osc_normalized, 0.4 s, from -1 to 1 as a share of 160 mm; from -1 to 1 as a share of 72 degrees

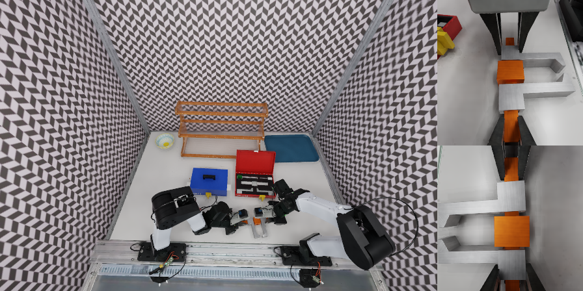R 148 -163 21, -8 41 -91, 99 15 -2, 26. L 132 -54 15, 12 -85 -52, -99 -14 0, 14. Camera -139 46 908, 64 3 -77, 3 -100 -1

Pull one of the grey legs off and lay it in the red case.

[0.018, -0.081, 0.001, -0.003, -0.003, 0.000, 0.71, 0.000, 0.000, 0.000, 0.000, 0.000, 0.000, 0.99]
